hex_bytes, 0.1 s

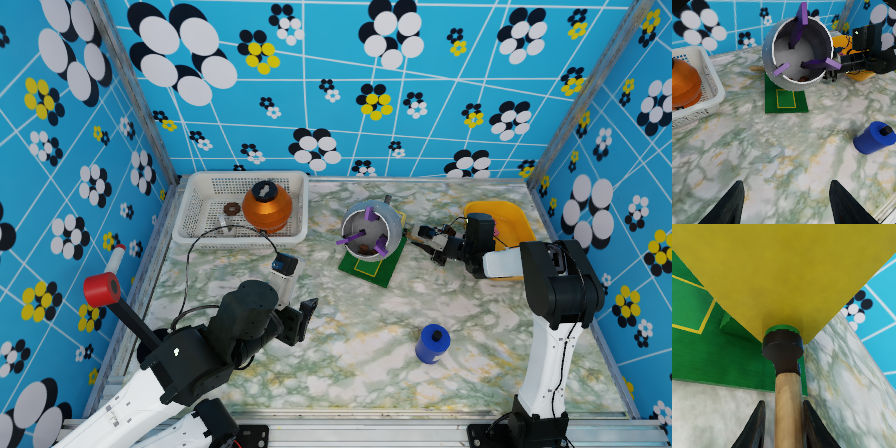R 242 835 619, -71 41 57, 36 -48 80, 28. L -55 625 326, 46 52 72, 87 -10 -49, 63. Camera 876, 2 78 62, 100 -2 0

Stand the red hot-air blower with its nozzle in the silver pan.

800800800800800800B3480D6F87208937FE7943BD
